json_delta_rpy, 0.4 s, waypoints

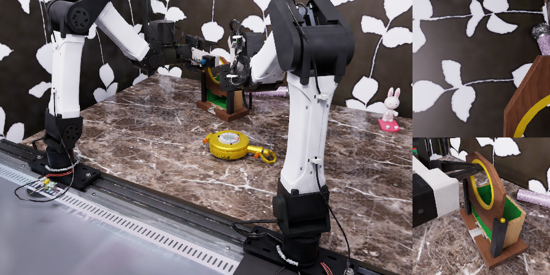R 376 16 189, 72 62 -31, 65 -76 1, 30. L 502 138 212, 84 -53 -8, -7 4 -100, 47. Camera -500 -400 527, 76 44 -48, 49 -87 -1

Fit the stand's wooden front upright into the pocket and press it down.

{"right": {"position": {"x": 0.0, "y": 0.0, "z": -0.1}, "rotation": {"roll": 0.0, "pitch": 0.1, "yaw": 0.0}}, "left": {"position": {"x": 1.1, "y": -1.0, "z": -2.3}, "rotation": {"roll": -0.2, "pitch": -3.5, "yaw": 0.0}, "grip": 0.64}}
